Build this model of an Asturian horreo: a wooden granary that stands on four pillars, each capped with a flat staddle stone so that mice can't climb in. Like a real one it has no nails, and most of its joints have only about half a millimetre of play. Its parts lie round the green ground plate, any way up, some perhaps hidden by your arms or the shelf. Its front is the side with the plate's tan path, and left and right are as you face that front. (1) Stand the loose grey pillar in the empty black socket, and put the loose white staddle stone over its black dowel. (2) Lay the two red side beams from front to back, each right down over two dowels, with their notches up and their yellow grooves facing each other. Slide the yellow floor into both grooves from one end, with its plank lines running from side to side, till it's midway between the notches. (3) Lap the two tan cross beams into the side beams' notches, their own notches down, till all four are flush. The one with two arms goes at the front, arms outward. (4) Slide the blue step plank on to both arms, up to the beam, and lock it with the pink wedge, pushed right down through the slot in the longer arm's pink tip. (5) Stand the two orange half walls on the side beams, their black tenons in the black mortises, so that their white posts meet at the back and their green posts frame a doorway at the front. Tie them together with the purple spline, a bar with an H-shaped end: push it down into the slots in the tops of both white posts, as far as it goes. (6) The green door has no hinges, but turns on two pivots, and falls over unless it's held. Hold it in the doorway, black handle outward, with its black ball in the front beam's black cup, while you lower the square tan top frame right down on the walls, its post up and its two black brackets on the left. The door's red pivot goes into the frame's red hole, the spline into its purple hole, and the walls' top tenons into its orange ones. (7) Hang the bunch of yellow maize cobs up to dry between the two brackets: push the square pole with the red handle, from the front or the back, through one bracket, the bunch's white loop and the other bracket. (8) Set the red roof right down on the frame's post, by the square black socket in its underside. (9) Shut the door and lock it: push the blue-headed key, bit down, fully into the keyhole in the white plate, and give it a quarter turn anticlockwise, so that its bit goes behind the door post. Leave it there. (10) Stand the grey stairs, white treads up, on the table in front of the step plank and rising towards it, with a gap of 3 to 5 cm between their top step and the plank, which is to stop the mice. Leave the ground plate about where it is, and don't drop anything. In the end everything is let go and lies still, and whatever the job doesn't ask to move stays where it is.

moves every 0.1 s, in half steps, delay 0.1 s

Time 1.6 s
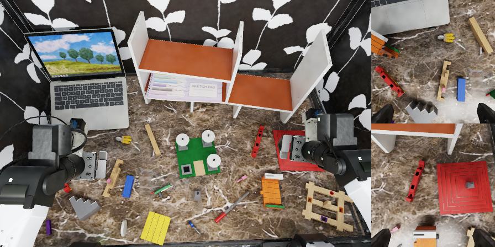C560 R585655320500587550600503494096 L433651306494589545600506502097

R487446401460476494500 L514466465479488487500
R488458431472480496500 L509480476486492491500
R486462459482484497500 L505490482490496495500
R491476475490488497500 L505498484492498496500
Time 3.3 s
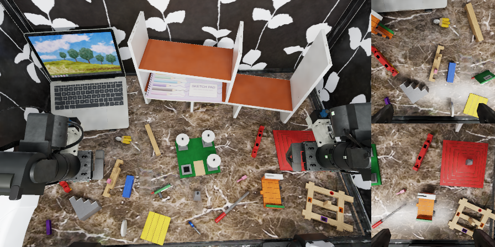C560 R583644309498593536600501505096 L435646301497593536600501507097

R450546507475474517500 L563514527502548498460
R413582515456464530500 L612532536500580498467
R389606520442458541500 L642548540498598498487
R373616523437460551500 L663564529498610500500
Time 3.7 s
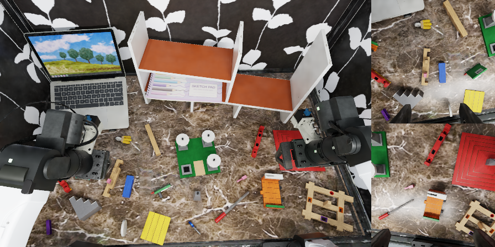C560 R573654312484597516597513519096 L450649305509594533597499474053

R366616525437466557500 L667574517498612502500
R369608523441476559500 L666578501502614502500
R373598523445484559500 L665578491506612502500
R395582518455492550500 L659584481508612502500
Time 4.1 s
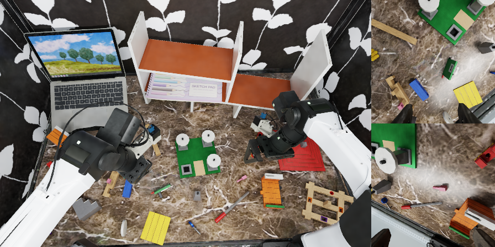C560 R554675317461589477587544522096 L478661305523595519566499425053

R415568511462496542500 L658588472510612503500
R444550503470500528500 L646596464512606503500
R460540500475500521500 L639600457512600501500
R476524497483502513500 L604598468510572501500
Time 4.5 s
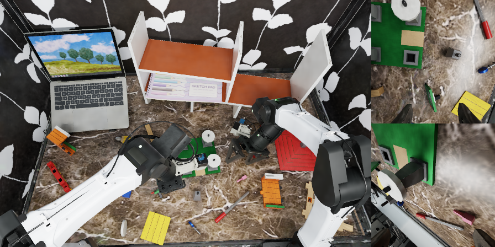C560 R545686319449577462579559514096 L503676298527596506516502401053

R486512493489502509500 L575594478506546498500
R492502492494502506500 L535582486500522500500
R495500490494500504500 L511572485496510504500
R497500490492500504500 L501548488496504504500
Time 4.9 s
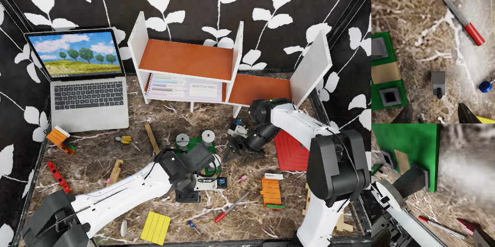C560 R543688319447576461578561513096 L511689294526596502498502400053

R497500488492500504500 L499530490
R499500490492500502500 L496518494
R501502490492500502500 L494518494
R501502490494500500500 L492518494
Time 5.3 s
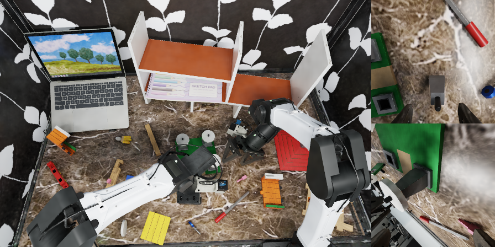C560 R543687319446574460577563513096 L512690294526596502498502400053

R502502492 L492518494
R502500496 L492516494
R502500496 L496510496
L498506498
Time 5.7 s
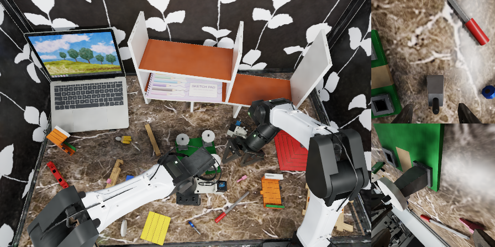C560 R543687318446574459577563512096 L511692293525597501498501400053

hold
hold
hold
hold
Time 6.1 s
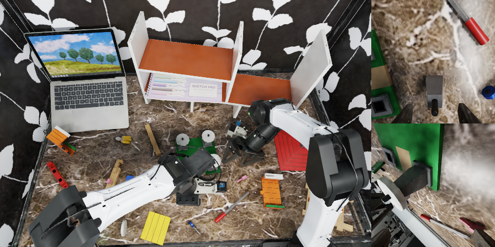C560 R543687318446574459577563512096 L511692293525597500497501400053

L504514500500500500489
L506526500500500500489
L508532500500500500493
L510528501
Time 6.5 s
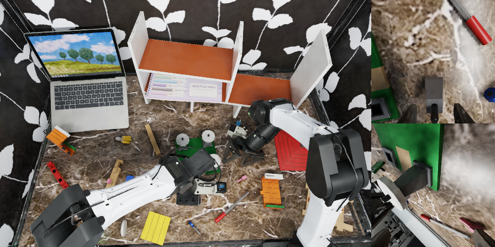C560 R543687318446574459577563512096 L511696293524597499497500400043

L514520503
L516514503
L514514501
L512514501
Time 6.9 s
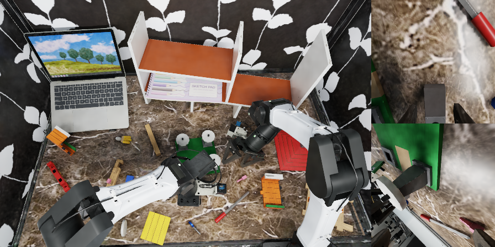C560 R543688318446573459577563512096 L512699293525597500496501400043

L510516499
L508512498
L506506498
L506500500
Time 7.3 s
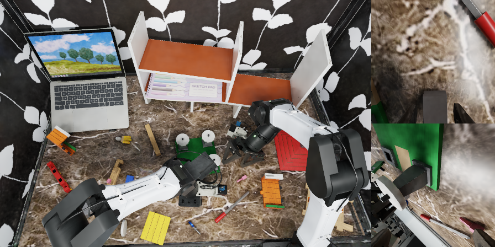C560 R543688318446573459577563512096 L513702293525597500496501400043

L506500500
L504500498
L504500498
hold
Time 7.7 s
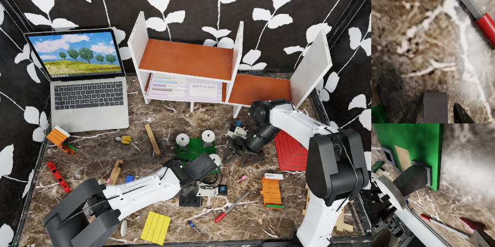C560 R543688318446573459577563512096 L513702293526597500496501400043

hold
hold
hold
L500498502500498502468
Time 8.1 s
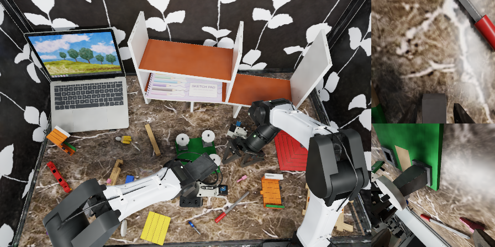C560 R543688318446573459577563512096 L514702293526597500497501400043

L500498502500500502468
L500498502500500502479
L500498502500500500487
L500498502500500500487
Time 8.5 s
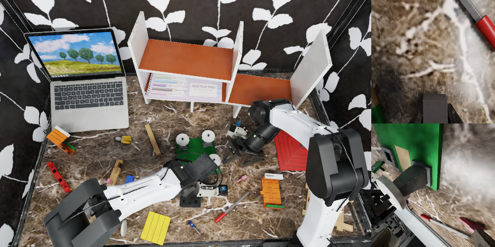C560 R543688318446573459577563512096 L514702293525597500497500400025

L500498502500500500487
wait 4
L490474493498500504490
L481452485493502510490
L475436525496494504490
L472426565498486498490
L462440610505476490490
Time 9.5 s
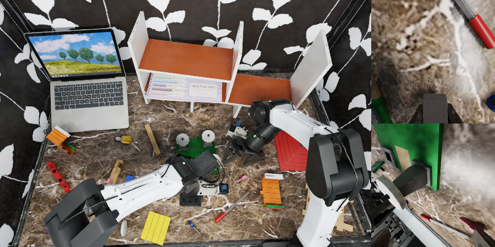C560 R543688318446573459577563512096 L512696295522598497500497400025

L456458638507470488490
L462490614507476488490
L475512587507482490490
L488532535502494494490
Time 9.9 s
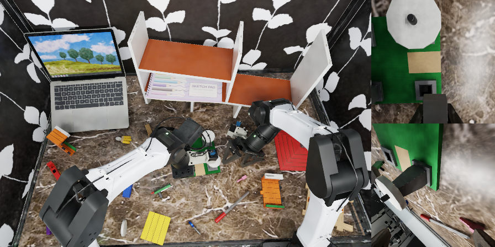C560 R543688318446574459577563512096 L504692316525597506518501402025

L497538510500500496490
L502530498
L500522496
L502512498
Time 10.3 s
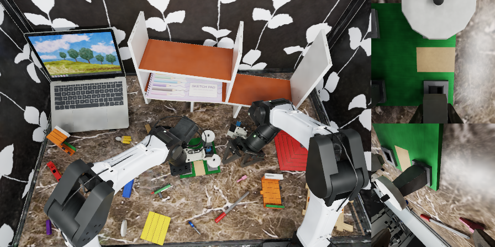C560 R543688318446574459577563512096 L504696317525597506519501402025

L504506498
L502506496
L502506496
L500504496
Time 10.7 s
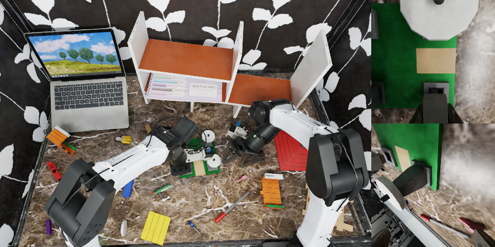C560 R543688318446574459577563512096 L504697317526596506518501402025

L502502500
hold
hold
hold
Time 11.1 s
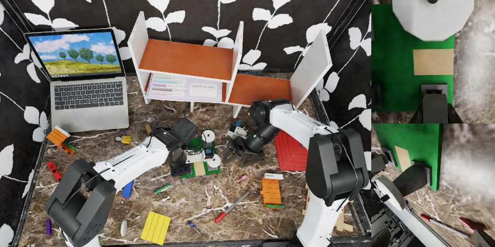C560 R543688318446574459577563512096 L504697317527596506517501401025

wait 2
L498502498500500502490
L498506498498500504490
L498506498
L498506498
L498506498
L498506498
L498506498
L498506498
L498504498
hold
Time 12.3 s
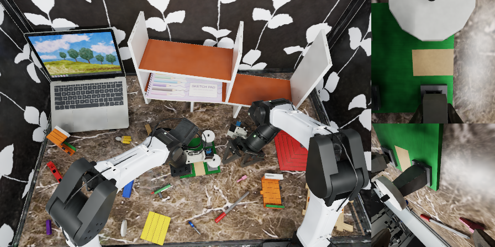C560 R543688318446574459577563512096 L504698317526596505517500401025

hold
L502498504
L502496506
L502496506
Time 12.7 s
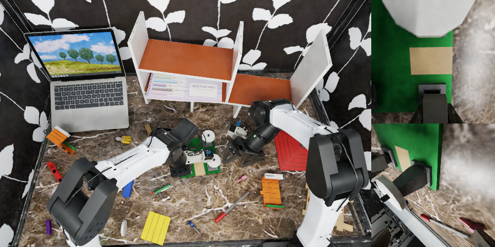C560 R543688318446574459577563512096 L504698317526597504517499401025

L502496504
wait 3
L502500502
L502502500
L502504500
L500506500
L500508500
L502510500
L500512500
L500516500
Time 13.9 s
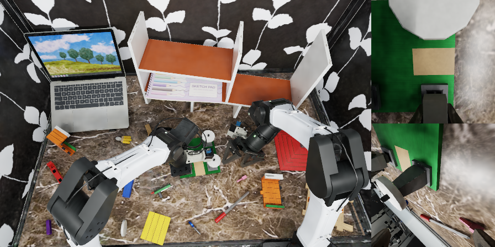C560 R543688318446574459577563512096 L504698317525597505517500402025

L500512502
L500512500
L500512498
L500510498
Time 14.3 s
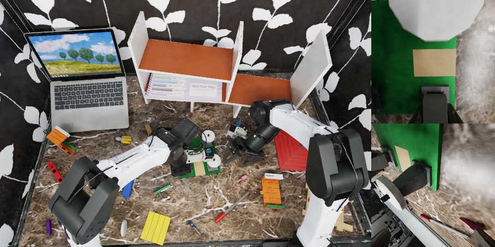C560 R543688318446574459577563512096 L504699318526596505517500402025

L498510498
L498510498
L498510498
L498510496
L498510498
L498510498
L498510498
L498510496
L498510496
L498502498
L498494498
L498488498
L498484498
L498484498
L498484498
L500484500
L500484500
L500482500
L502482500
L502484502
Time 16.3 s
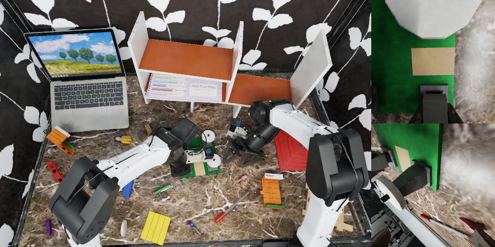C560 R543688318446574459577563512096 L504698317525597504517500402025

L502488502
L502490502
L502490502
L502490504
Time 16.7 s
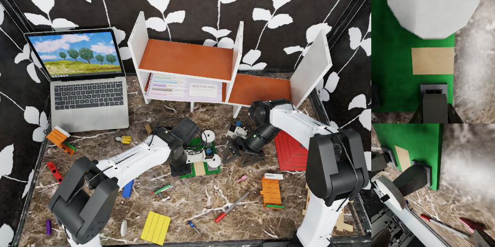C560 R543688318446574459577563512096 L504698317525597504517499402025

L502492502
L502494502
hold
hold
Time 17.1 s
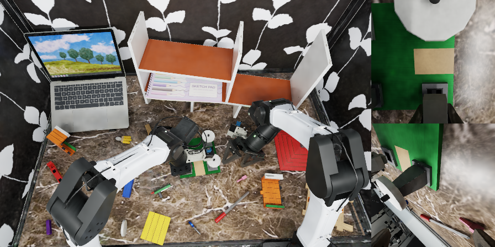C560 R543688318446574459577563512096 L504697317526597505517500402025

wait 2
L500506500
L500510498
L500510498
L500510498
L500510498
L500510498
L498510498
L496510496
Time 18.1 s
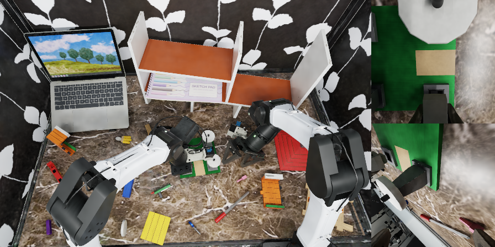C560 R543688318446574459577563512096 L505697318526596506517501402025

L496510494
L496506496
L498504498
hold
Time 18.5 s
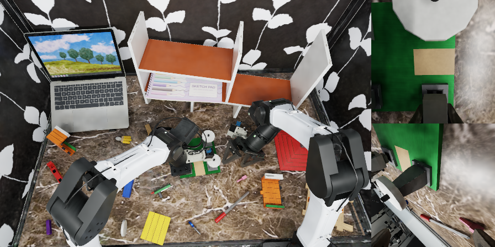C560 R543688318446574459577563512096 L504697317526596505517501402025

hold
L500504500
L500506498
L500506498
L500506498
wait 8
L500504500
L500504500
L500504500
hold
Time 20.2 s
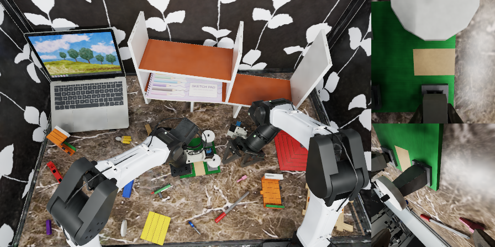C560 R543688318446574459577563512096 L504698317526596505518500402025

hold
hold
hold
L500502500
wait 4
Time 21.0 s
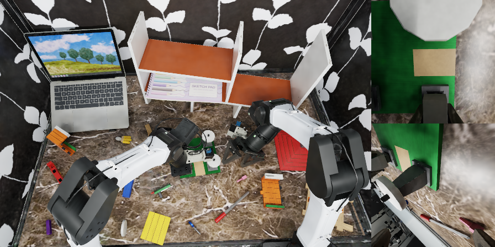C560 R543688318446574459577563512096 L504698317526596505518500402025

hold
L498504498
L498504498
hold
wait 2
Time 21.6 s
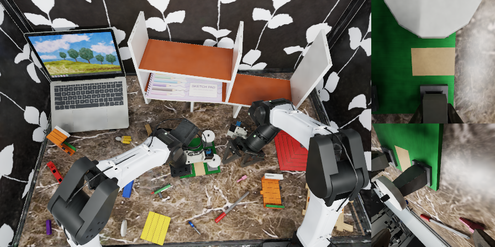C560 R543688318446574459577563512096 L504699317526597505518500402025

hold
L502504502502500502490
L502508502
L502506502
L500504500
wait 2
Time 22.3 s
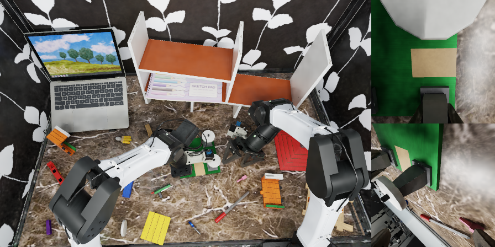C560 R543688318446574459577563512096 L504700317525597505517501402025

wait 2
L498502502
L496506502500498500490
L496508502
L494510502
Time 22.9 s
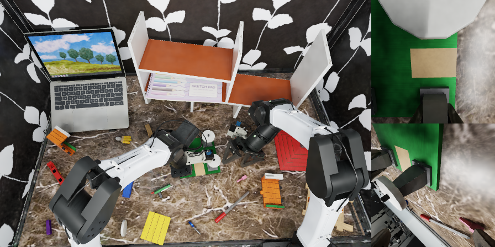C560 R543688318446574459577563512096 L504701317525597506517501401025

L494508502
L496506502
L494506500
L494506502
L494506502
L494506502
L496506500
L496506500
L498506498
L498506498
L498506498
L496506500
L496506500
L498504500500498500515
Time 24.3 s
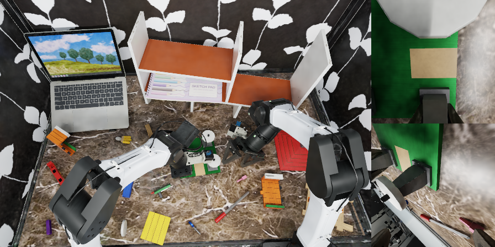C560 R543688318446574459577563512096 L504701317525597506517501402025

L500502500500500500515
L498500500500500500512
L502494504
L502492504
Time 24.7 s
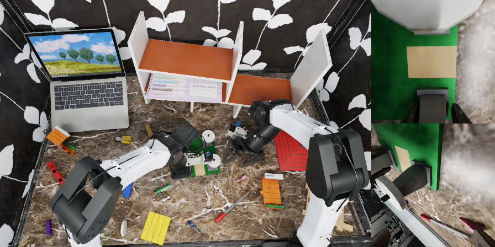C560 R543688318446574459577563512096 L504702317525597506518501402038

L502494504
L502492504
L502494504
L502494504
L502494504
L502494502
L502494504
L502494504
L502494502
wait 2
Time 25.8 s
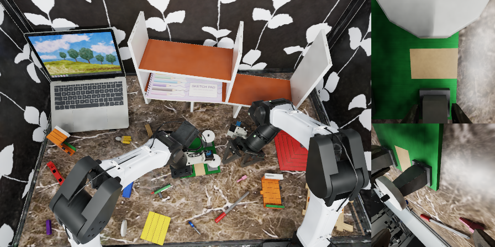C560 R543688318446574459577563512096 L504701317525597506518501402038

hold
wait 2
L477478487493496510500
L451458473489490517500
L420424460492472536500
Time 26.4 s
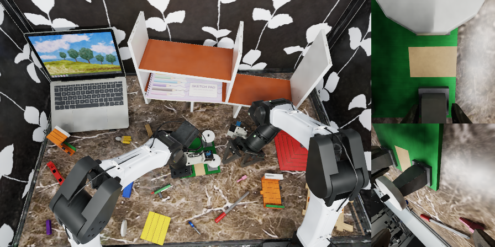C560 R543688318446574459577563512096 L502700316522598504518500402038

L395396448497456550500
L398404416499456554536
L408428383497462556536
L412472349487484555524
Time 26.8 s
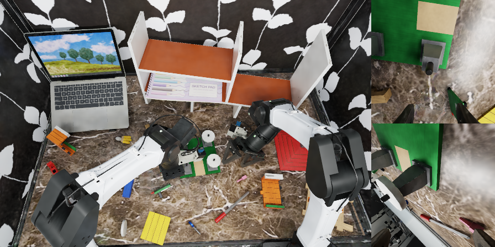C560 R543688318446574459577563512096 L491686308501600507535506407068

L407502335479498557506
L388510340477516561500
L380504351479528563500
L381496371483540559500
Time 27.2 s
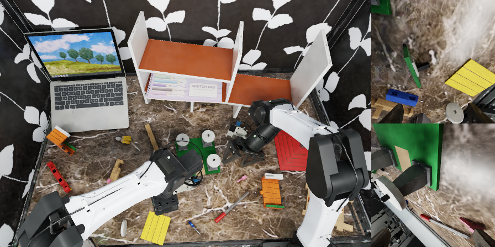C560 R543688318446574459577563512096 L478687283474597497526504404074

L382492389487546557500
L404510427492536540500
L422530458497526526500
L435536478497512516500
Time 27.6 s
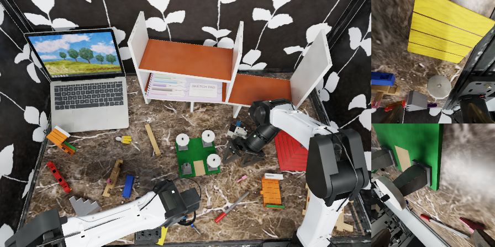C560 R543688318446574459577563512096 L465689269454589498506501400074

L445536485497506512500
L464522492500504506500
L476510497
L486502501
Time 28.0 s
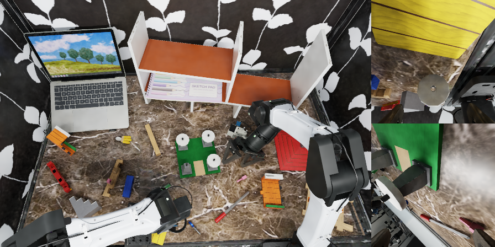C560 R543688318446574459577563512096 L460694267451587498505500400074

L484498499
L482498499
L482498497500502506500
L484498497
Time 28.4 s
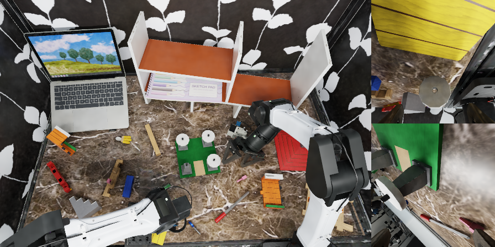C560 R543688318446574459577563512096 L459694267451587499504501400074

L488498497
L490498497
L492498498
L494498498
